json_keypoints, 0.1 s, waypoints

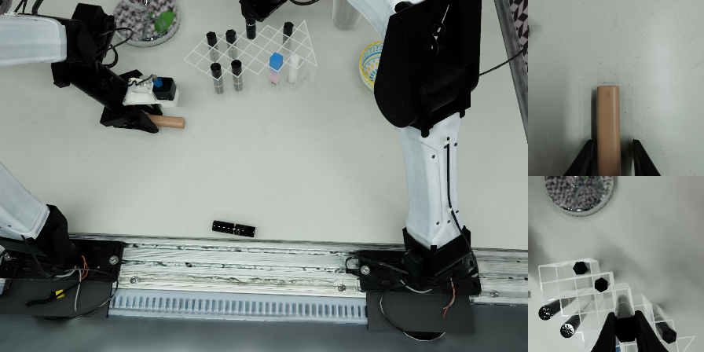R 442 -2 136, 30 36 -88, 77 -64 -1, 19. L 270 183 17, -4 -49 -87, -100 6 1, 36. Camera -118 -41 699, 38 1 -92, 4 -100 1
{"right": {"points": [406.0, -45.4, 241.8, 427.0, 10.9, 136.2, 456.8, -14.2, 135.9]}, "left": {"points": [275.6, 242.0, 121.7, 242.6, 184.5, 17.9, 298.1, 180.9, 17.1]}}

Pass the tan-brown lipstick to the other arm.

{"right": {"points": [406.7, -45.4, 234.6, 434.4, 7.5, 129.7, 454.2, -9.0, 129.7]}, "left": {"points": [277.7, 241.5, 119.8, 245.7, 183.4, 16.0, 301.6, 180.1, 15.7]}}
